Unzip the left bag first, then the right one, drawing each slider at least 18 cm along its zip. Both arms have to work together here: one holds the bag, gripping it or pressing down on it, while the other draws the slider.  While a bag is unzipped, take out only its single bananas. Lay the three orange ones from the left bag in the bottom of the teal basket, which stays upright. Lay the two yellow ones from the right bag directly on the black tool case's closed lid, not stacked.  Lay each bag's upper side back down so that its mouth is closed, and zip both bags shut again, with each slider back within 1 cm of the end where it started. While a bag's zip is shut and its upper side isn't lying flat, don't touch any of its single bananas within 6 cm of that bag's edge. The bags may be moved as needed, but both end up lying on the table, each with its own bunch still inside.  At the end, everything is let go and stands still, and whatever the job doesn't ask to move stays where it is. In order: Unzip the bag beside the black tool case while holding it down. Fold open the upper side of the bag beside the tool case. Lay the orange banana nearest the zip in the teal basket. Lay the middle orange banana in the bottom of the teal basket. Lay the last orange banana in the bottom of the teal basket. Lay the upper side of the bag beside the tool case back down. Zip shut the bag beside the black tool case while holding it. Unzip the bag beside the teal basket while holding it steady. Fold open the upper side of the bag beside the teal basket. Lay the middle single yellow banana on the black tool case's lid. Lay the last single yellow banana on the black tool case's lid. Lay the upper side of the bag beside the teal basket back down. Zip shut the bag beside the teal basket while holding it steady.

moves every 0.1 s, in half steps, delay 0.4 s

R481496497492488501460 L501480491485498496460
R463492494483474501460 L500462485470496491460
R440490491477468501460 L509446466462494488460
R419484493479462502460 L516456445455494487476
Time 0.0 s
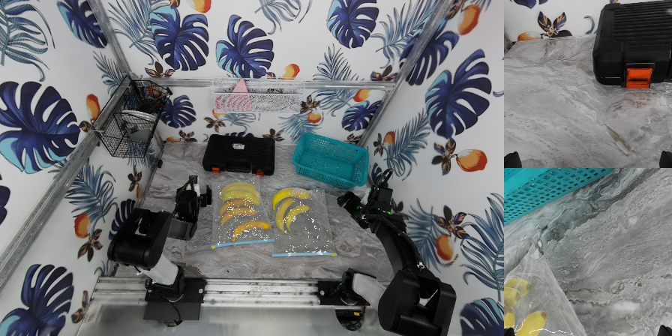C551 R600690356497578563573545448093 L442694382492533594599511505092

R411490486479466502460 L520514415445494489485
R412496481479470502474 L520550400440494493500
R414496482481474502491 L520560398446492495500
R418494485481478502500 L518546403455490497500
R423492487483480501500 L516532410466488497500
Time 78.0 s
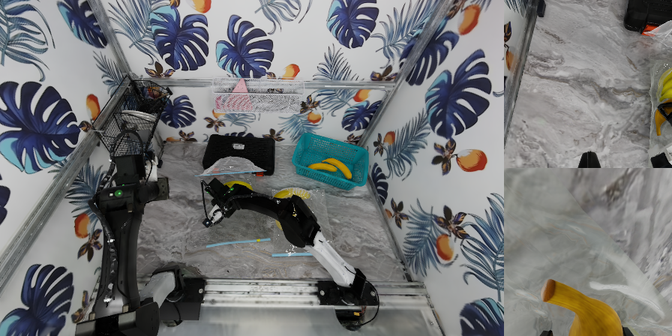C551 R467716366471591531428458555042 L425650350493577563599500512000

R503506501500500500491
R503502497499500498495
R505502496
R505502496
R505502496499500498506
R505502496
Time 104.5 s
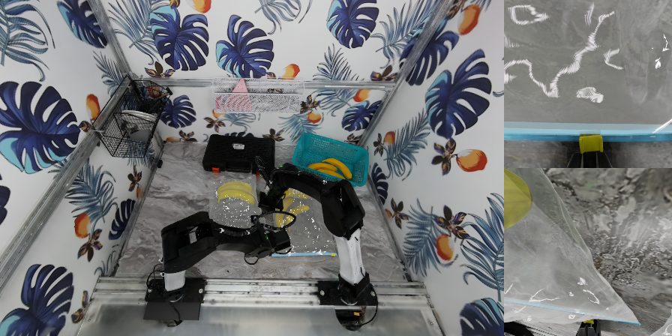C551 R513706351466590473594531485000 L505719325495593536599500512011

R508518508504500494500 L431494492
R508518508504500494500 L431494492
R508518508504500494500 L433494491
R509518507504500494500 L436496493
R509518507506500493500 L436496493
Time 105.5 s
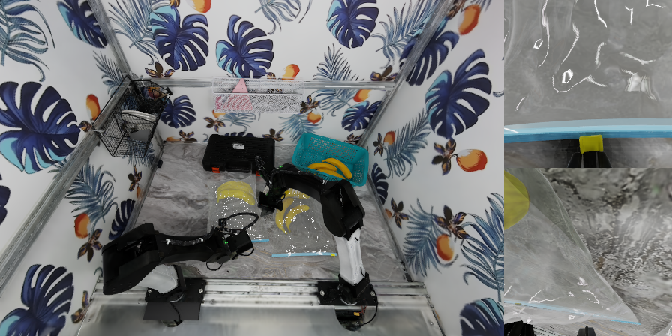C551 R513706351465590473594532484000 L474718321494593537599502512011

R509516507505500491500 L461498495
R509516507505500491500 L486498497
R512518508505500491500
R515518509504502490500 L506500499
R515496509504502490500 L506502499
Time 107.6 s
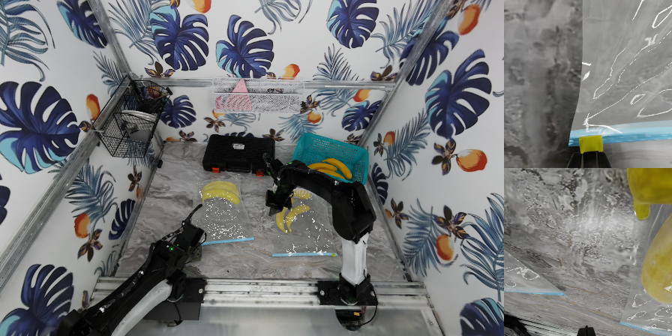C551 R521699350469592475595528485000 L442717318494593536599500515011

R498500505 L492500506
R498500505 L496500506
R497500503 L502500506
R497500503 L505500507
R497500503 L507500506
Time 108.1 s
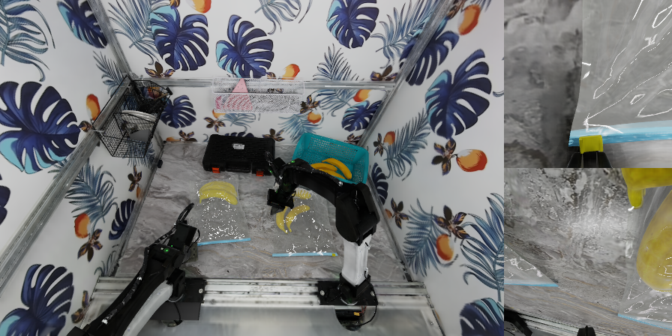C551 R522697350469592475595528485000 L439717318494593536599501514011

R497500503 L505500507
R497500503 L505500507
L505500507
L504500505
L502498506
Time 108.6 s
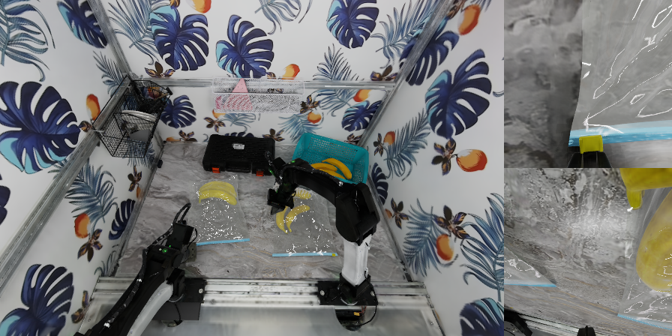C551 R522697350469592475595528485000 L438717318495593536599501513011

L502498506
L502496506
L502498504
L502498504
L502498504
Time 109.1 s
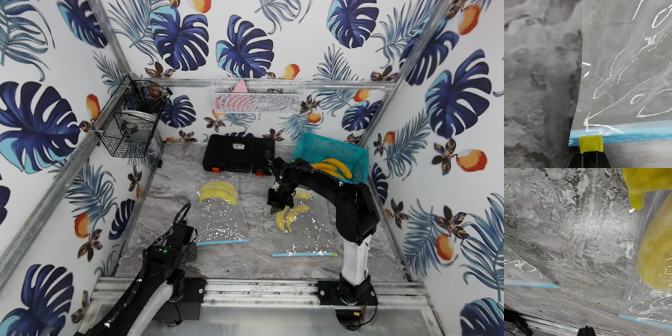C551 R522697350468592476595529485000 L439717318496593537599500512011

L502498504
L500498504
L500498504
L500498504
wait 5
R512482488507498495500 L500500500498500501515
R526460478517498488500 L500500500498500501515
R547454463520496485500 L499474498481500502517
R565448448522498486500 L498452490463500505505
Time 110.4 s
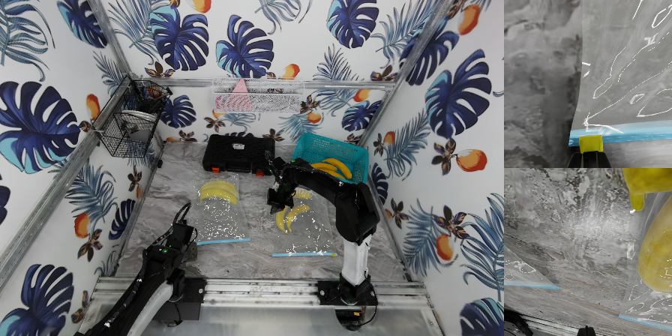C551 R522697350468592476595529485000 L439717319496593538599500512011

R576462439518498486500 L518442501460492498473
R581480439515498485500 L538448508466488493471
R582496443512498486530 L556470500471484488488
R581504446512496486530 L568480497476480489500
R583508449512496488522 L572484500478476490500
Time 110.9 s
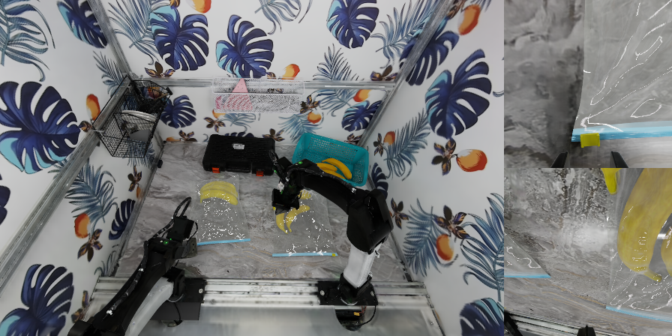C551 R528691346472595484596526488000 L440712322495595532599501513021

R583510454515496489500 L571486502481474491500
R581514455516496491500 L570486507483474492500
R580516457516496491500 L572488506483474492500
R578520458514496492500 L574490510484476494500
R579524460513496490500 L575490512484476494500
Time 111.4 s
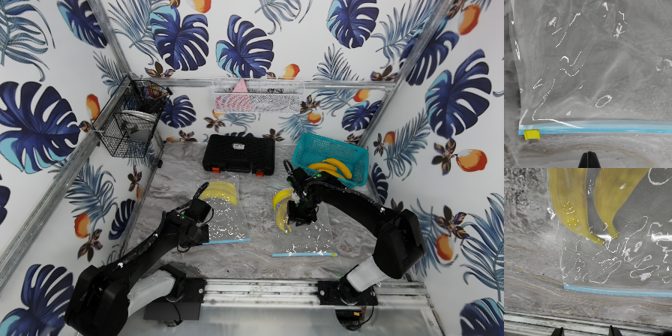C551 R543690334480597489598519490030 L453706327500598519598497518000

R578528458513494490500 L573490512484478494500
R577532456513494490500 L573490512484478494500
R575534457513492490500 L572492511484478494500
R573536458513492490500 L573492508482480494500
R572540460514492487500 L573494508482480494500
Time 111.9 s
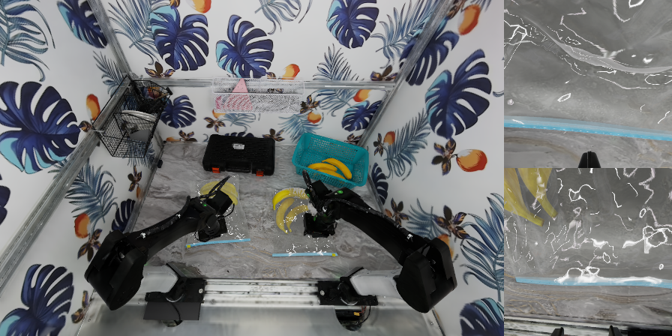C551 R557694325484599495598516491030 L469704332504599513596493528000

R572542460514492487500 L570494507483480496500
R570548461515492485500 L568496506481482497500
R569550462515490485500 L567496504480482498500
R561560465520488481500 L565498505480482498500
R555568470523488477500 L564498503478482500500
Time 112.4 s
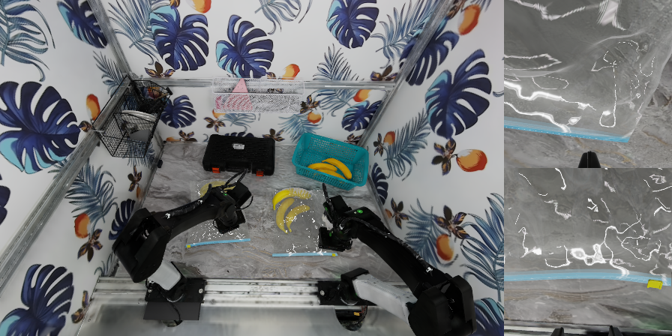C551 R571700316488599502599512492030 L486702338510599509592487538000

R535550485518490481500 L562500502478482500500
R523528497512494486500 L561502500477484503500
R512508508508496492500 L561504500477484503500
R509508507506498493500 L560506498477484503500
R508508503505498496500 L558506499477484501500
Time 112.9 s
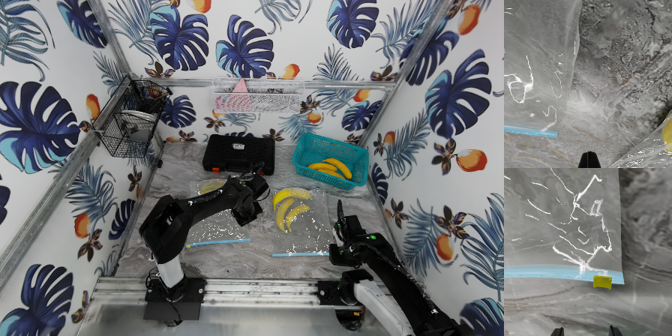C551 R582711308496599513600505496030 L504700345517598507586482547000

R507508501 L556508498477484503500
R504506500 L531510491478488505500
R504504498 L527514486479488507500
L521516482477488508500
L526516489479488507500
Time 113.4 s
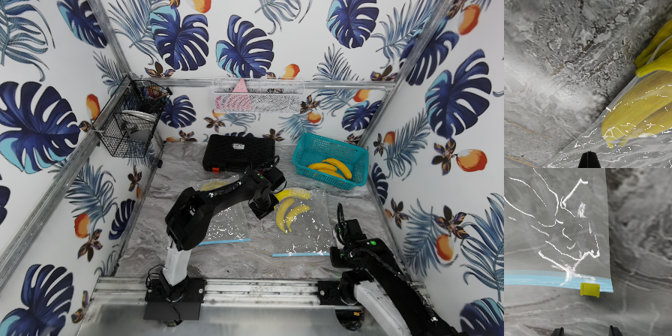C551 R584712309499599516600501497030 L521698351523597504581479555000

L515518485482492508500
L507520482482492508500
L502522480482492508500
L506524482481492506500
L504524483481492506500
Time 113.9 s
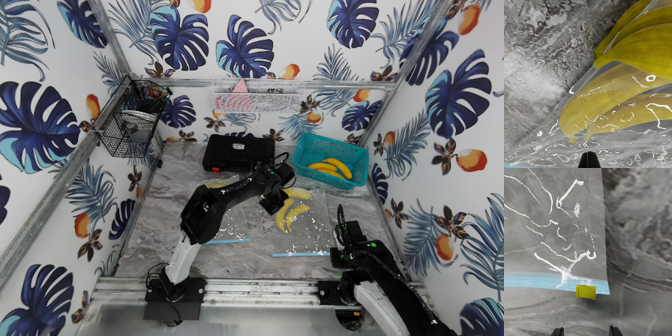C551 R585713309500598517600500498030 L531698354527596501576478561000

L504522483481492506500
L504522483483492505500
L504520483483492505500
L499522483483494507500
L494520481486496508500
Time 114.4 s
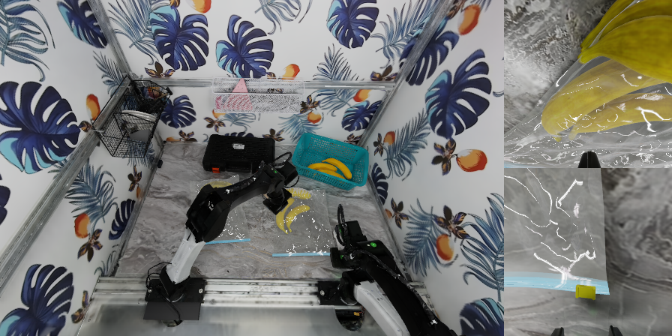C551 R585713309500598518600500498030 L534699355529596499573479565000

L490518481487498510500
L487518479487498510500
L487518479487500510500
L486520478487500510500
L487516479489500509500
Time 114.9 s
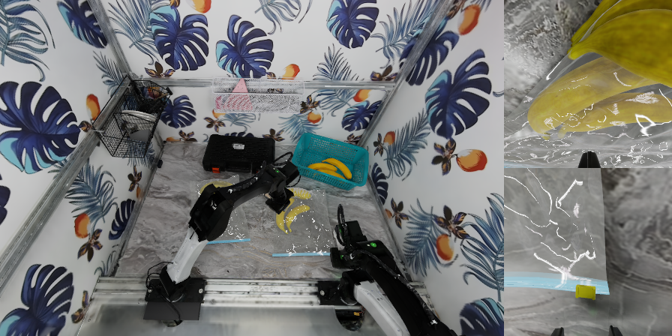C551 R585713309500598518600500498030 L537700356531595497570479568000

L488512483492500508500
L493504490495500504500
L497500497
hold
hold
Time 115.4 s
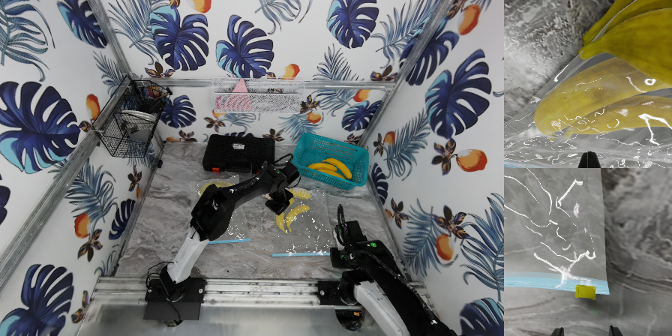C551 R585713309500598518600500498030 L536702354529596494570484569000

hold
R499508507 L500506504
R497514514 L501510506
R497524514 L499514509
R497526514 L500518511
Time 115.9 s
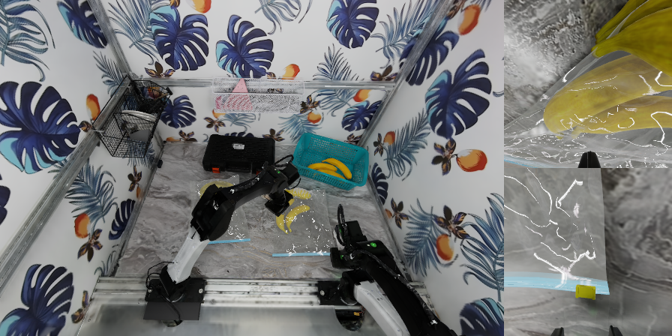C551 R585713309500598517600500498030 L535702353527596492570486570000

R497518514 L501514508
R497508514 L500514511
R497502514 L501514513
R498502510 L500518511
R499502507 L498522512
R498500505 L498520510
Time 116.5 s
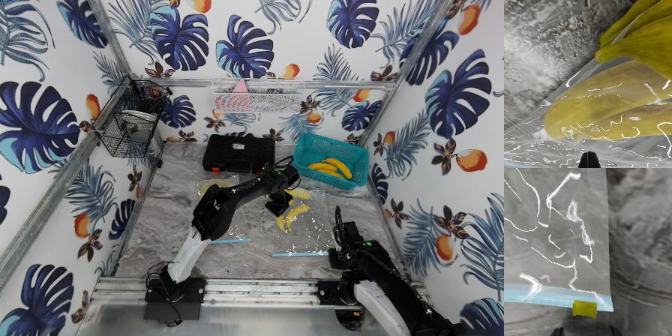C551 R585717309500599516600500498030 L535704353526596491571487570000

R498500505500500500492 L494524507
R497500503500500500492 L493528505
R499500503500500500473 L493524505
R499498503500500500478 L494518507
R499498503500500500490 L494516507
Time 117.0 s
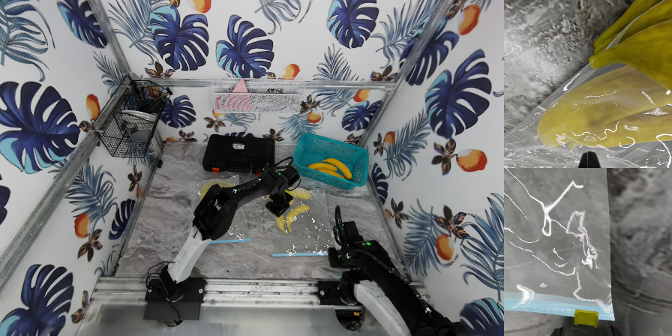C551 R584717310500599517600500498029 L536706353527596492570486570000

R499498503500500500490 L493516505
R499498503500500500490 L493516505
L492516506
L491516504
L493514503
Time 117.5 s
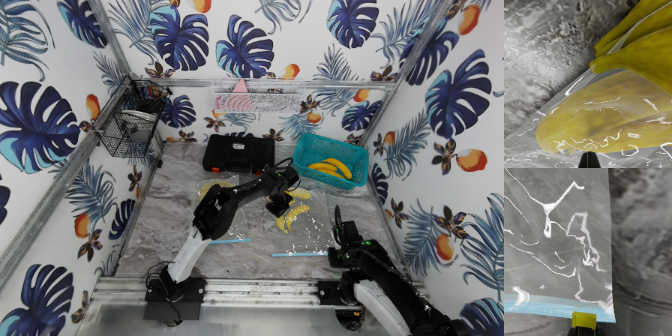C551 R584718311500599517600500498011 L536707353528596492570486570000

L493514503
R498496501 L493512503
R498496501 L493512503
L492512501
L493512503
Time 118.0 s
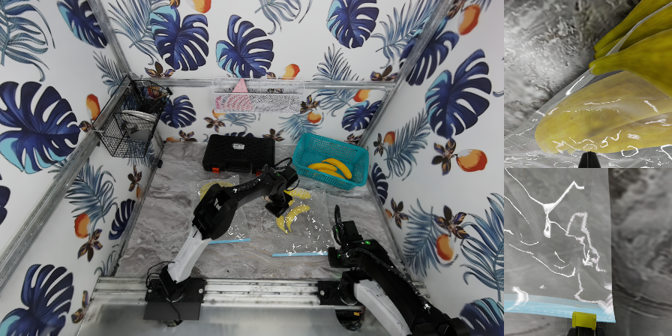C551 R584718311500599516600500498011 L537707354529595490570486570000

L492512501
L493512503
L493512503
L493514503
L492514501
R486496502 L492514501
R468494503 L492514501
R450494504 L492514501502500506500
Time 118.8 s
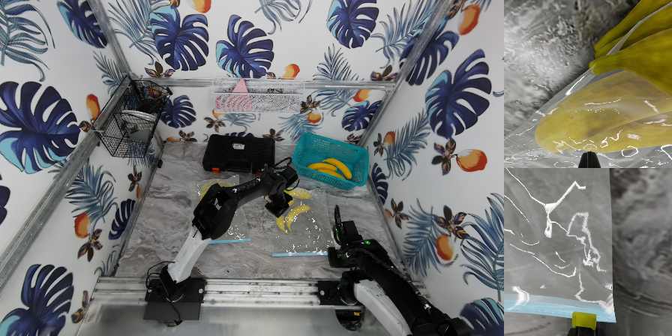C551 R584718311501599516600500498011 L537707354530595490570485570000

R439496504 L492514501502500506500
R432500505 L492514501502500506500
R431500506502506504490 L490516502502500506500
R429500506502506504490 L491516504502500506500
R427500507502508504490 L490516502502500506500
